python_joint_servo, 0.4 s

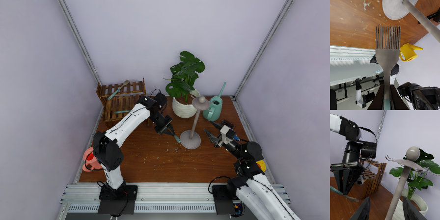R joints 15 31 20 27 -31 -10, 225 -152 338, 65 72 23, 66 -69 30, 47. L joints -33 103 102 -79 42 -68, 239 13 243, -27 -63 -73, 58 -71 40, 9. Camera -116 52 883, 63 0 -78, 0 -100 0
right.servo_j([0.263, 0.545, 0.351, 0.473, -0.546, -0.166])
right.gripper.move(0.047)
left.servo_j([-0.578, 1.789, 1.775, -1.371, 0.728, -1.195])
left.gripper.move(0.009)

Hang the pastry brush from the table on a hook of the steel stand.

right.servo_j([0.402, 0.418, 0.424, 0.294, -0.637, -0.219])
right.gripper.move(0.046)
left.servo_j([-0.629, 1.751, 1.797, -1.247, 0.960, -1.489])
left.gripper.move(0.000)
